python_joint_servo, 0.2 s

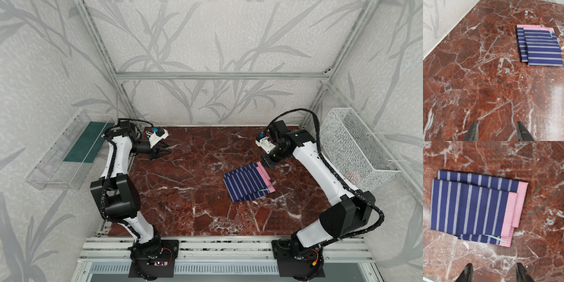R joints 19 90 91 -75 -1 -11, 314 -193 211, 25 12 -96, 50 -87 2, 39. L joints 16 99 92 -72 56 77, 370 263 240, 32 -77 -55, -92 -40 2, 35. Camera -114 49 887, 63 1 -77, 1 -100 -1
right.servo_j([0.335, 1.573, 1.585, -1.301, -0.023, -0.191])
right.gripper.move(0.039)
left.servo_j([0.279, 1.732, 1.605, -1.257, 0.984, 1.339])
left.gripper.move(0.035)

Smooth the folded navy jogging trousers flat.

right.servo_j([0.335, 1.578, 1.559, -1.313, 0.004, -0.172])
right.gripper.move(0.040)
left.gripper.move(0.036)
